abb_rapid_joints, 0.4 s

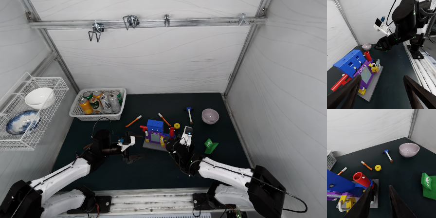R joints 52 65 30 -4 54 45, 278 -167 154, 92 -13 -37, -21 -96 -18, 35. L joints -30 63 27 17 49 26, 209 46 195, 18 -96 -21, -97 -14 -19, 88. Camera -138 -58 879, 65 -1 -76, -2 -100 -1
T_ROB_R: MoveAbsJ [51.8,64.9,30.3,-4.4,54.0,45.0], vmax, fine, tool0;
T_ROB_R: g_MoveTo 34.7;
T_ROB_L: MoveAbsJ [-29.7,63.2,27.0,17.4,48.9,25.9], vmax, fine, tool0;
T_ROB_L: g_MoveTo 87.7;

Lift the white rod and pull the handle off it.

T_ROB_R: MoveAbsJ [26.0,86.1,63.6,-29.8,27.9,21.1], vmax, fine, tool0;
T_ROB_R: g_MoveTo 34.3;
T_ROB_L: MoveAbsJ [-24.7,53.9,26.9,32.4,65.8,-3.7], vmax, fine, tool0;
T_ROB_L: g_MoveTo 88.6;
